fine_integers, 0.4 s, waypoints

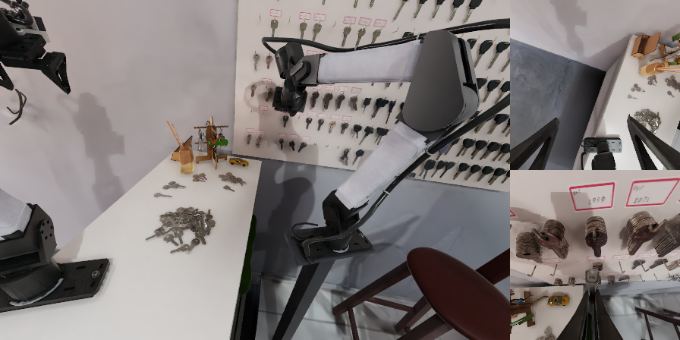R 379 -274 259, 80 -30 -52, -37 -93 -4, 7. L 267 351 307, 45 0 -89, -1 -100 0, 92. Camera -261 11 415, 81 -25 -52, -23 -97 11
37938,-27403,25915,25613,-5246,14416,731,26679,35056,30736,30556,-137,7251,9180

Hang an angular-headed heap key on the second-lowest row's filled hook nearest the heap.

38178,-27609,24483,25951,-4504,13941,300,26683,35055,30749,30554,-137,7260,9180
